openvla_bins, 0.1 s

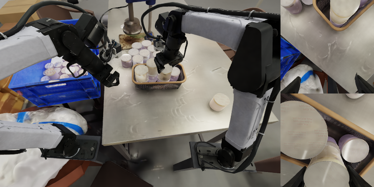R 121 -120 607, -3 46 89, 88 -40 24, 66. L -128 -67 515, 27 28 92, 75 54 -38, 91. Camera 562, -3 -55 -83

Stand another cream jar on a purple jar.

128 127 126 129 127 129 254 128 128 128 128 128 128 255
